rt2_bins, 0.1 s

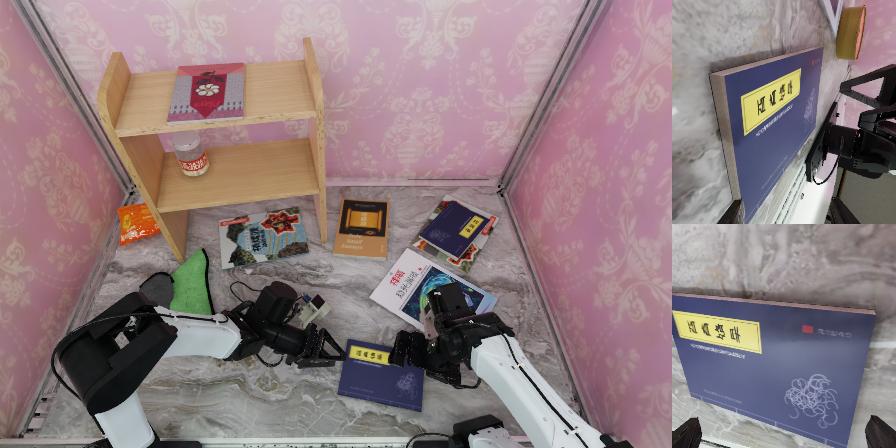R 162 -212 66, 10 35 -93, -18 -91 -36, 88. L 182 -55 54, -19 -86 -47, -9 -46 88, 49. Camera -121 -53 877, 63 0 -78, 0 -100 0

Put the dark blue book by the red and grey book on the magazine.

0 128 128 128 128 128 128 7 128 128 128 128 128 128 116
